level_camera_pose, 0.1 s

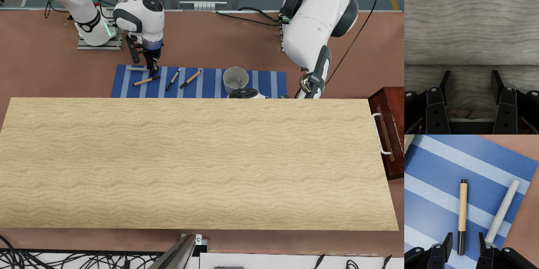R -246 972 650, -22 97 -11, -37 2 93, 40. L 96 739 15, 1 66 -75, -100 1 0, 52. Camera 1034, -1 95 32, 100 1 0
R438743412478597489463502593040 L524685254501566425400501500052

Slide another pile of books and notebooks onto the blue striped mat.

R439745410477597491464500593040 L524687254500567426400500500051
